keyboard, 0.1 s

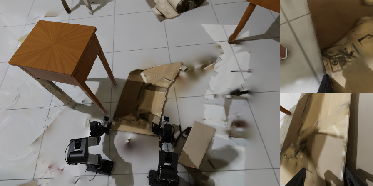R 17 1222 332, -38 58 73, 81 58 -4, 68. L -351 1253 360, 40 62 67, 86 0 -52, 0. Camera 1267, -8 89 44, 100 9 0

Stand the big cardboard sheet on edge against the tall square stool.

R> d4 r2 w1 k2 j4 x12 L> a1
